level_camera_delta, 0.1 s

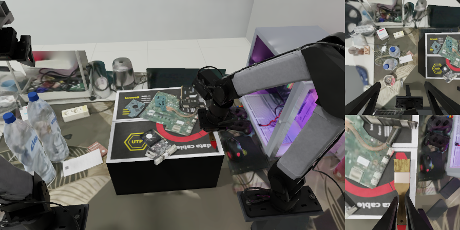R 132 567 540, -3 94 33, 99 0 10, 18. L -400 294 505, -6 88 47, 99 2 10, 92. Camera 820, 0 68 73, 100 0 0

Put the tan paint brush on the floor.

R490489478500500500494
